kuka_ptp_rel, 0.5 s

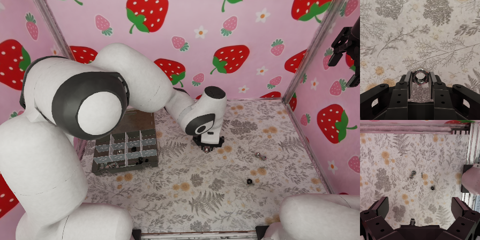R joints -4 -38 -6 -122 -4 84 35, 321 -385 519, 0 0 -100, -100 -1 0, 85. L joints -4 17 -40 -134 19 146 85, 360 -59 103, -1 0 -100, 15 99 0, 22. Camera -114 53 866, 64 0 -77, -2 -100 -2

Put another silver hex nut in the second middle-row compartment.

R: GRIP(85.0)
L: PTP_REL {A1 11.71, A2 -17.18, A3 -1.52, A4 -18.60, A5 -21.01, A6 6.61, A7 21.90}
L: GRIP(0.0)
